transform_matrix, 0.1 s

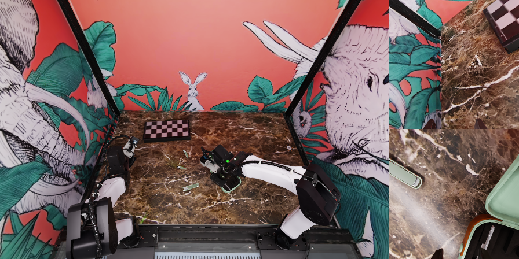R 240 -46 78, 20 23 -95, 80 -60 2, 28. L 352 397 139, 85 28 -44, -7 -77 -64, 33. Camera -121 55 880, 63 0 -78, 1 -100 1
right matrix: 0.572 0.796 0.198 0.240 0.761 -0.605 0.234 -0.046 0.306 0.017 -0.952 0.078; gripper: 0.028
left matrix: 0.515 -0.073 0.854 0.352 -0.578 -0.765 0.283 0.397 0.633 -0.639 -0.437 0.139; gripper: 0.033

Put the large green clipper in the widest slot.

right matrix: 0.352 0.929 0.113 0.233 0.893 -0.369 0.258 -0.017 0.281 0.010 -0.960 0.074; gripper: 0.030
left matrix: 0.517 -0.072 0.853 0.352 -0.577 -0.765 0.285 0.397 0.632 -0.640 -0.437 0.139; gripper: 0.034
